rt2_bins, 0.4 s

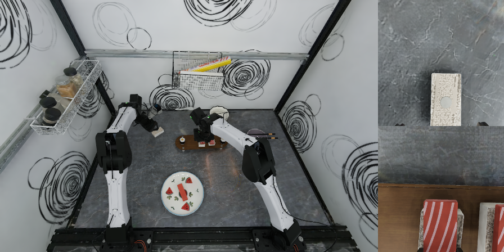R 464 -21 63, 33 3 -94, 7 -100 0, 24. L 549 259 77, 33 -36 -87, -73 -68 0, 58. Camera -57 67 800, 64 -2 -77, -1 -100 1

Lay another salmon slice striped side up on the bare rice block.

0 128 128 129 128 127 128 140 128 128 128 128 128 128 92
